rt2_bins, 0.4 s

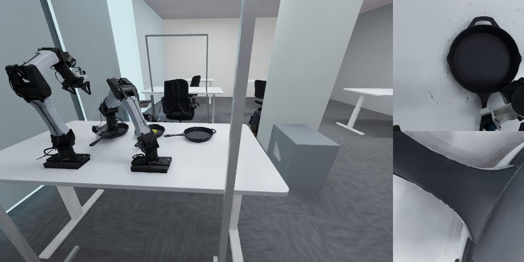R 285 143 31, 30 26 -92, 78 49 40, 4. L 275 279 328, 49 0 -87, 0 -100 0, 94. Camera -650 -505 487, 92 6 -40, 7 -100 0

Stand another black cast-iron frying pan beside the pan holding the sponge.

0 128 128 128 129 127 129 255 128 128 128 128 128 128 0
